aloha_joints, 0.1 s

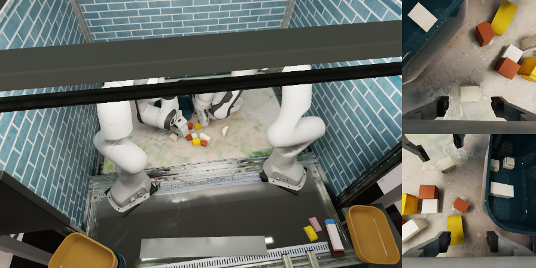R joints -45 30 30 -135 -42 169 19, 368 9 73, 8 20 -98, 98 17 11, 52. L joints 9 12 6 -162 -11 173 64, 290 161 59, -1 0 -100, -72 -69 1, 63. Camera -571 113 1191, 59 -8 -81, -13 -99 0
[0.165, 0.205, 0.100, -2.820, -0.194, 3.012, 1.118, 0.80, -0.780, 0.522, 0.519, -2.358, -0.740, 2.956, 0.329, 0.67]

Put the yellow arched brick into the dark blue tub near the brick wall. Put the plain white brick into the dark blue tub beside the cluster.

[0.182, 0.237, 0.076, -2.837, -0.217, 3.068, 1.110, 0.81, -0.742, 0.555, 0.457, -2.393, -0.841, 3.059, 0.294, 0.67]
